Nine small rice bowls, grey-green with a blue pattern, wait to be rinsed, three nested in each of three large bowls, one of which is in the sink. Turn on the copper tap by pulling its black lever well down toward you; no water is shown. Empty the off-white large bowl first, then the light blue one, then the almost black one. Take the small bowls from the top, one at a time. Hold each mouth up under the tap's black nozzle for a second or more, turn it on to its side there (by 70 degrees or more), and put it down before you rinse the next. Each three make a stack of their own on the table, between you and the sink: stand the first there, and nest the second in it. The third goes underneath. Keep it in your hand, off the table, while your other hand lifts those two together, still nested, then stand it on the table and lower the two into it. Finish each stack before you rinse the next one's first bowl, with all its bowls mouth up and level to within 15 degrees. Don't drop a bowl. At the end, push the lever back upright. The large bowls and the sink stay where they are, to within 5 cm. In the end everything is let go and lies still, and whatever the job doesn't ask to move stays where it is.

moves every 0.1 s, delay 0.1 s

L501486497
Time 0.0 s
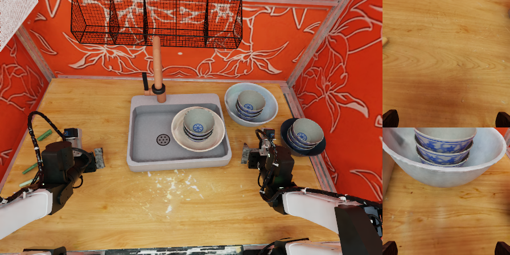C556 R571663342505545589600491499093 L419669331492561578599496513093

L501472495
L507459502501506500460
L513452513502512500460
L520461521501517501467
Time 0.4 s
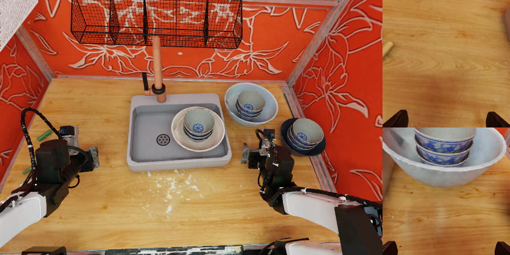C556 R571663342505545589600491499093 L420659331495560580599495510055

L524471523499520502488
L527477526498522502494
L528478530499522502500
L529475531501523502500
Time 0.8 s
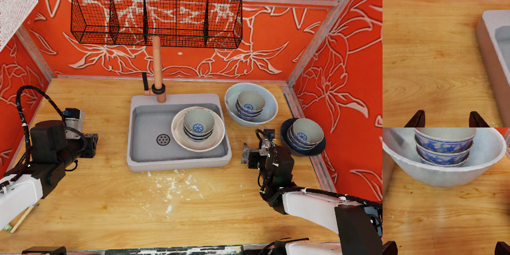C556 R571663342505545589600491499093 L427651340509562578600496492043

L530474531502523502500
L530473531502523502500
L531473531502523502500
L532473531502523502500
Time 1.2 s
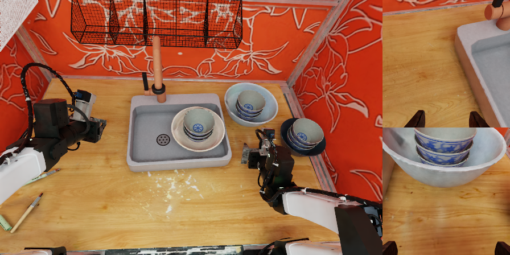C556 R571663342505545589600491499093 L433645351523561576596497473043

L533474529502524501500
L533475528501524501500
L533476527501524501500
L534476526501524501500
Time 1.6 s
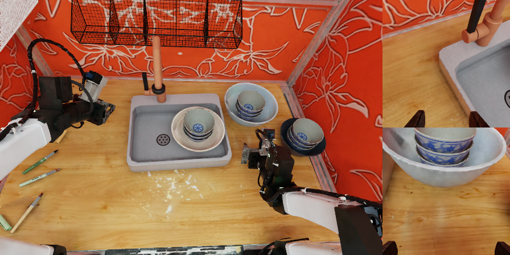C556 R571663342505545589600491499093 L440637363537561570589499455043

L535477525501524501500
L526484514500518501500
L524486511500517501500
L522488508499516500500
